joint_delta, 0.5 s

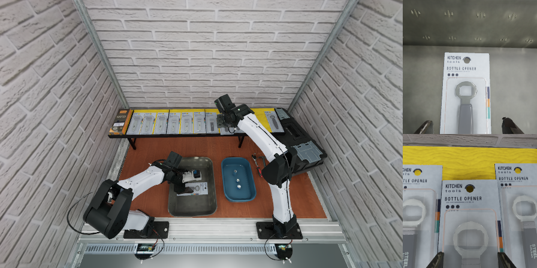R joints 33 123 131 -65 22 24, 474 -73 245, 61 -4 -79, 2 -100 6, 50. L joints -26 79 37 -30 31 53, 197 110 62, 1 -58 -81, -100 -6 3, 59. Camera -124 61 886, 63 -1 -78, 0 -100 1

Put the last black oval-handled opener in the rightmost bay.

R482531544538477487497 L493508488528495501499
